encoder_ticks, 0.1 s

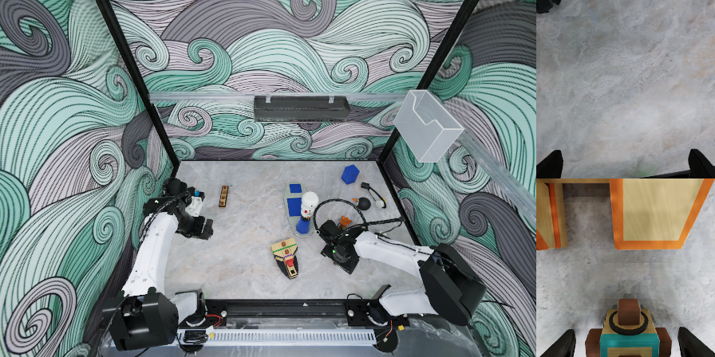R joints 38 79 37 -45 13 77, 181 -210 16, 17 -15 -97, -65 -76 0, 77. L joints 7 69 65 -72 4 16, 228 314 169, 25 -5 -97, -17 -98 0, 98. Camera -138 68 869, 66 -1 -75, 0 -100 0
2482,2948,2466,1533,2191,2929,77,2128,2830,2783,1223,2099,2231,98

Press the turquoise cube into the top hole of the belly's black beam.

2485,2944,2459,1541,2213,2931,77,2128,2830,2783,1223,2099,2231,98
